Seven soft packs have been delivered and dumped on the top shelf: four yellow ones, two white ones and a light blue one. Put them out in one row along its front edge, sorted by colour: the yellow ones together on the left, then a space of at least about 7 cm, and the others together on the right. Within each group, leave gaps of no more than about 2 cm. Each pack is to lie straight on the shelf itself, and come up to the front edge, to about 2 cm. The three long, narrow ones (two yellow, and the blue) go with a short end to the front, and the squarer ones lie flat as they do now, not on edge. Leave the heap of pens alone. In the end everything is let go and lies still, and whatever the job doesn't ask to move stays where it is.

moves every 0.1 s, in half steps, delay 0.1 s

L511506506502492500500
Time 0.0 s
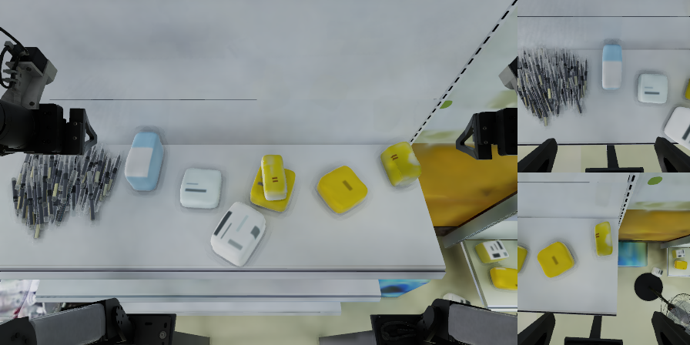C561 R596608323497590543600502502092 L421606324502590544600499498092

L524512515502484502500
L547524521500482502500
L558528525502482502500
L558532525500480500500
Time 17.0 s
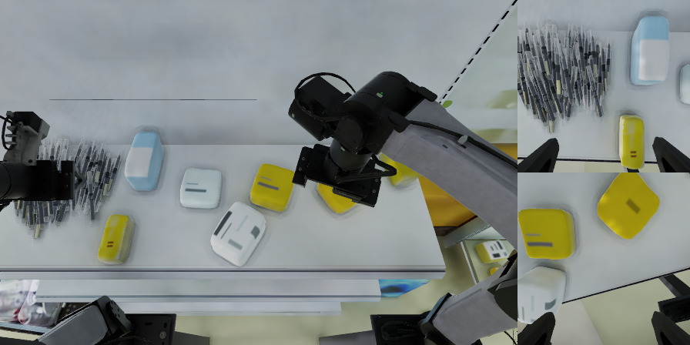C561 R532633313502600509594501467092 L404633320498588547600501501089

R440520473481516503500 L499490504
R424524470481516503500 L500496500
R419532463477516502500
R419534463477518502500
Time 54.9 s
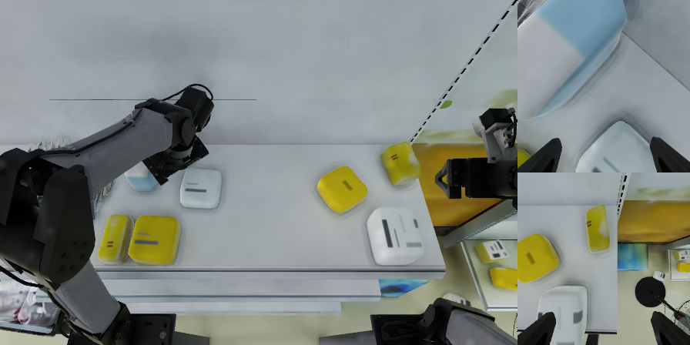C561 R598632319499588548600501500091 L450663346471593524575506566084

L514512523506492501500
L513508519506494501500
L513506519506494501500
L511506518506494503500
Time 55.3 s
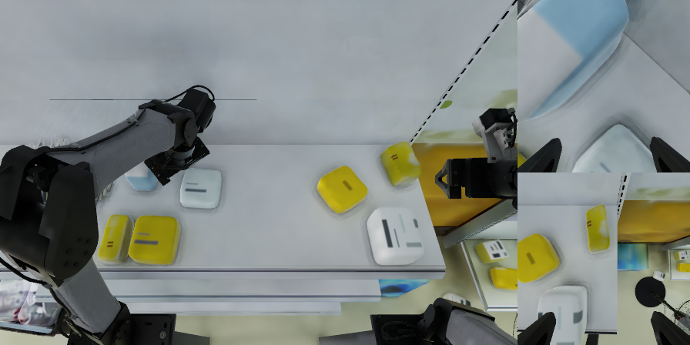C561 R598632319499588548600501500091 L450664346471592525574505567084

L511506516504496503500
L512506514
L506500509
L503498507
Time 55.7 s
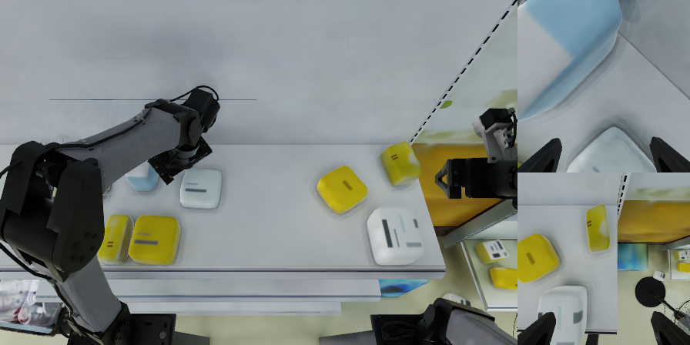C561 R598632319499588548600501500091 L452665348469592525573505568084

hold
hold
hold
hold
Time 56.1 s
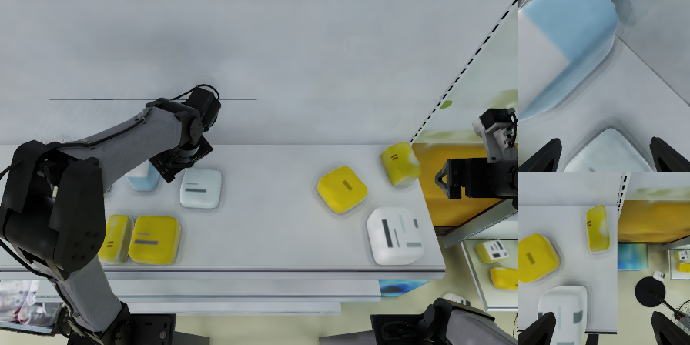C561 R598632319499588548600501500091 L452665349469592526572505569084

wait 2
L506516503502500498500
L513534506
L514552503
L507566493
L505560472496498499500
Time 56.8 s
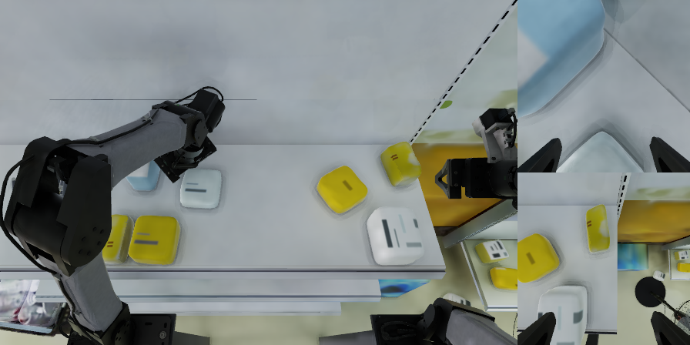C561 R598632319499588548600501500091 L454669351470591528573503568084

L505548460494496499500
L516530456491496496500
L526520456487496494500
L534514449482494488500
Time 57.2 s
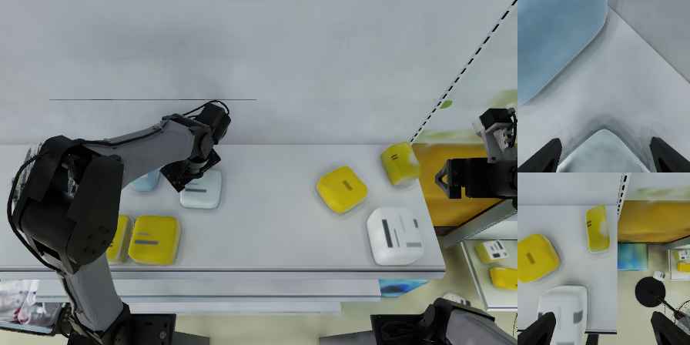C561 R598632319499588548600501500091 L457674347470592527572503569084

L541514443474494485500
L555514433467494480500
L566512429462494475500
L575510422462492475500
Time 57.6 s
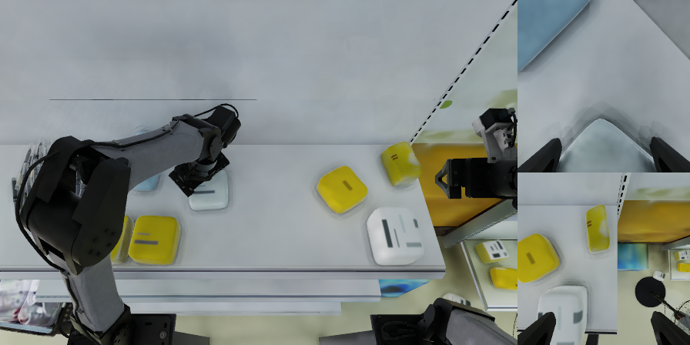C561 R598632319499588548600501500091 L465674343477595520572503570084

L580510419462492475500
L580510417466492477500
L580508417465492479500
L554508431470492486500
